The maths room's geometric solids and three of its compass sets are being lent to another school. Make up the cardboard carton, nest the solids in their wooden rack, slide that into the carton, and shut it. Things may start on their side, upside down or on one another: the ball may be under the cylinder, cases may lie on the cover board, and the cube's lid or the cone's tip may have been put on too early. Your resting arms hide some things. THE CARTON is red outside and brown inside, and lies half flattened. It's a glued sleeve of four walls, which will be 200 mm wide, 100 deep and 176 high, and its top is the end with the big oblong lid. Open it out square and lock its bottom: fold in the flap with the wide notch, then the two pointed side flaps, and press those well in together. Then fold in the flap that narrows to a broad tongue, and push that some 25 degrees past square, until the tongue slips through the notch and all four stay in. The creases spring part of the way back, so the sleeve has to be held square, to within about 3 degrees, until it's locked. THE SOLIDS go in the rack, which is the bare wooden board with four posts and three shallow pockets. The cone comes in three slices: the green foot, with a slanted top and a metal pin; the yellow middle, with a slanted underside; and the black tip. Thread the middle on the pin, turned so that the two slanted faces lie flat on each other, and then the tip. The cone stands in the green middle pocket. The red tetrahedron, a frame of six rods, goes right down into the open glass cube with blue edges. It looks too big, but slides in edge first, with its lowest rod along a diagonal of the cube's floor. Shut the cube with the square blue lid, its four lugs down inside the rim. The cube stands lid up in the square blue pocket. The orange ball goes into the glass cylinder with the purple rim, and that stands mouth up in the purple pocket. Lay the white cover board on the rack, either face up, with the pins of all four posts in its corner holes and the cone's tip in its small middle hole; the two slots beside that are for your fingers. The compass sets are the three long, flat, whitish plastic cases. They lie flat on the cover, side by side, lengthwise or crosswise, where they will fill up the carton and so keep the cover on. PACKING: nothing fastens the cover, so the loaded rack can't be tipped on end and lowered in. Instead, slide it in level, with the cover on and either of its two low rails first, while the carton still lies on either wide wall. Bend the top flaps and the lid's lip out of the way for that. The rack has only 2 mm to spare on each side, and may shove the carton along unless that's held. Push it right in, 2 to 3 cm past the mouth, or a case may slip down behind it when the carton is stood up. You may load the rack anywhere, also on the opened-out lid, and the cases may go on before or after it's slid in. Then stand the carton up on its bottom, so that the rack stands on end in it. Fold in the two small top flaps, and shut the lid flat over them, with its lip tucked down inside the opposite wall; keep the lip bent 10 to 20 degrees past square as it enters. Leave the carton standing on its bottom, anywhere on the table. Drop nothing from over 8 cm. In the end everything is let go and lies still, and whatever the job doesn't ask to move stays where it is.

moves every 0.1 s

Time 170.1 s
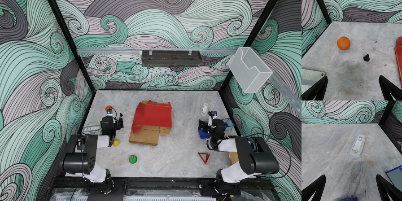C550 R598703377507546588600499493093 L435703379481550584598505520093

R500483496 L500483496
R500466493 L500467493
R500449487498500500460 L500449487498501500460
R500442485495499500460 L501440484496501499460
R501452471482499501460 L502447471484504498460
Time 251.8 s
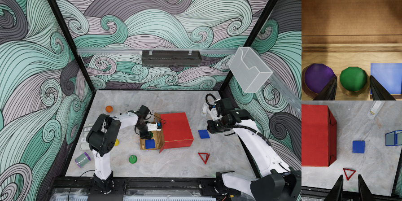C550 R586674346496594534599500512027 L498718357533594505510501401059

L501502501
hold
hold
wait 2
L501500501499500499514
L501499501499500499514
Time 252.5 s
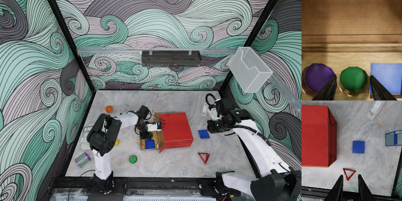C550 R586674346496594534599500512027 L499719357533594504510501401066

L501499501500500500511
hold
L498501500
L498501500
L498501500
L498501500
L499488502503499499500
L500474503506499497500
L500454504509498495500
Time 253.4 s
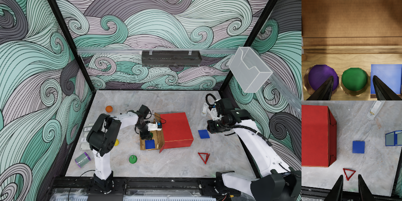C550 R586674346496594534599500512027 L499717357535594505510502401072

L500435503512496493500
L494426491503484496500
L488427479493473499500
L482449471485466502500
L478472464481463505500
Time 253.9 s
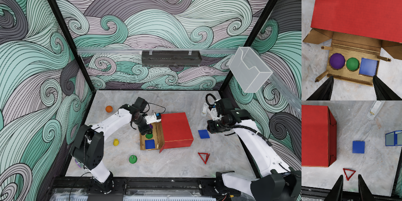C550 R586674346496594534599500512027 L498692354538591514533501405072

L477492464481465506462
L478499468483468506462
L477500468484464507479
L474500464484460507500
L471500460484456509500
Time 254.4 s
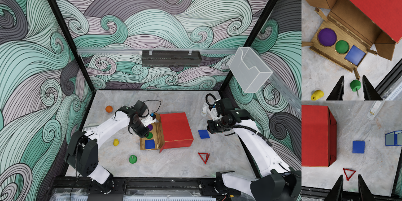C550 R586674346496594534599500512027 L492691343527596507569486429034

L469500459485453509500
L468500459486451511500
L467501460487449512500
L465503460489449513500
L464506460490448513500
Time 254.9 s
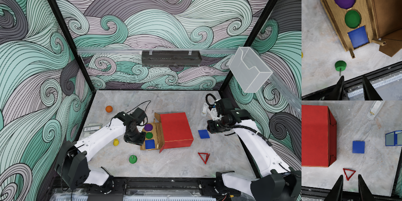C550 R586674346496594534599500512027 L484690328516599502597485479034

L463512462492450514500
L464517465494451514500
L471526474497462512500
L477532483499473510500
L485523493501484507500
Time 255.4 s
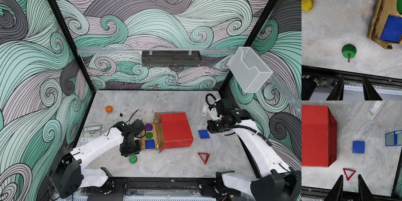C550 R586674346496594534599500512027 L475699316503600496597498526034

L491512501504491504500
L495503504505495502500
L494502503504498503500
L492502501503499503500
L491502500503499504500
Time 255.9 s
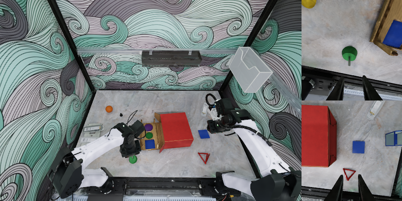C550 R586674346496594534599500512027 L475700317503600498595498531034

L492502499502500503500
L495500500
L497500500
hold
hold
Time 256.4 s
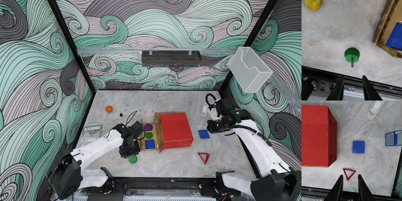C550 R586674346496594534599500512027 L474700317501600500595499532034

hold
hold
L499510499499499500500
L499519499499498500500
L500525499
L503525503501498498500
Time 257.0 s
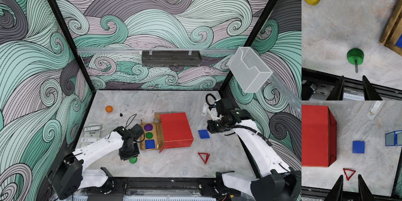C550 R586674346496594534599500512027 L472706316499600498595501532034

L505524505501498498500
L506524506501498498500
L506516506501498498500
L506509506501498498500
L505503506501498498500
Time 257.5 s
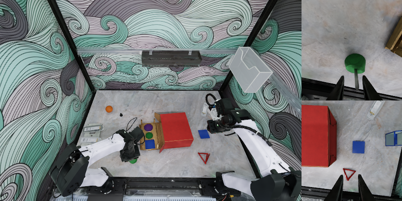C550 R586674346496594534599500512027 L473712316500600499595500532034

L504502504
L502502502
L502502502
L502502502
L501501501
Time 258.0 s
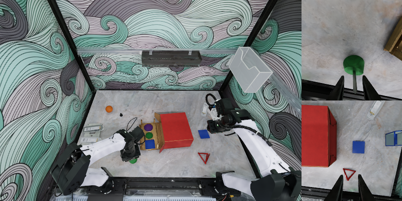C550 R586674346496594534599500512027 L473713317500600499594500533034

hold
hold
hold
hold
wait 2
L501499500500500500467
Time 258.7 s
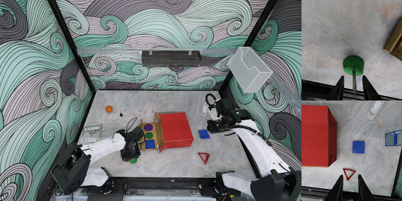C550 R586674346496594534599500512027 L473713317501600499594500534034

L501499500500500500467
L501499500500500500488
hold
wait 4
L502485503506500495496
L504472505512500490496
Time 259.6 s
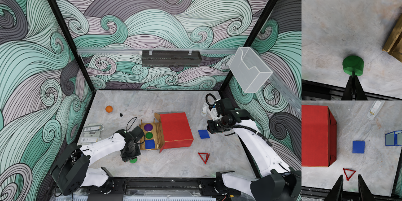C550 R586674346496594534599500512027 L474711317503600502594497534005

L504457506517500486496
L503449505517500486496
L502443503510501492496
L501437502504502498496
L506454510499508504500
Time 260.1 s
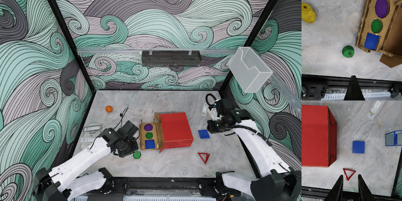C550 R586674346496594534599500512027 L477687322520596521592474531000

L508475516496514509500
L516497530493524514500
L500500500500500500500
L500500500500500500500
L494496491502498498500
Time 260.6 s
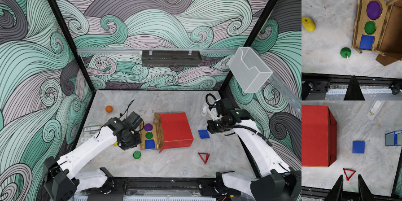C550 R586674346496594534599500512027 L480683326515597517595481525000

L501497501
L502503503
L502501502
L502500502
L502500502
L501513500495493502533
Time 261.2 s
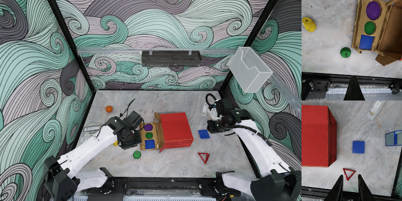C550 R586674346496594534599500512027 L480683326514598515595482525006

L501526498489485506533
L499538495485479509522
L498543493483476511500
L497542493488480508500
L497540494493486505500
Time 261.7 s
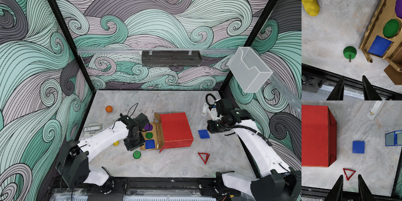C550 R586674346496594534599500512027 L480694326503600501589497545033

L497527495497492502500
L499515498499496501500
L500507500
L499506498
L497506496
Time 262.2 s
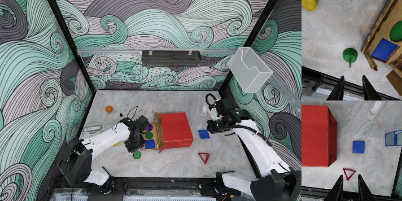C550 R586674346496594534599500512027 L481700326502600500586498550033

L497505496498499502500
L497505496
L497504496
L497503497
L498501498
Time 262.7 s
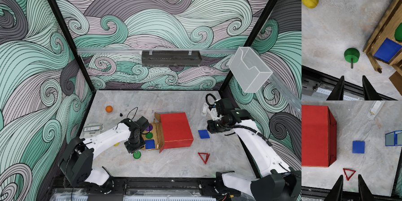C550 R586674346496594534599500512027 L480701325501600499586500551033

hold
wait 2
L499508499
L498517499500501499500
L498523499
L501523502
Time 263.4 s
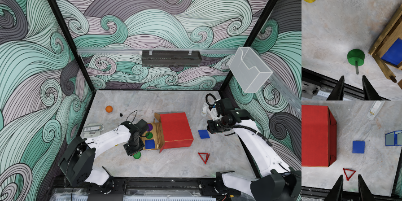C550 R586674346496594534599500512027 L478706322499600497586502551033

L505521506503501498500
L506520507503501497500
L505513507503501497500
L504506507503501498500
L505501506502501498500
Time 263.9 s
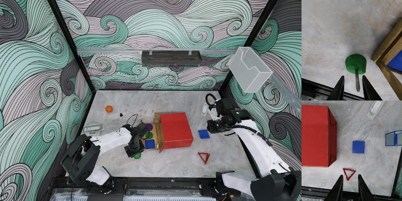C550 R586674346496594534599500512027 L479713323500600498586501551033

L503500505
L502500504
L502500504
L502500503
L502500502
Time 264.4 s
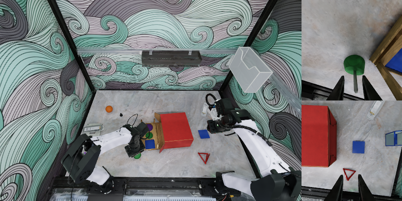C550 R586674346496594534599500512027 L479713323501600499586500551033

L501499502
L501499502
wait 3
L501499501
hold
L501499501
hold
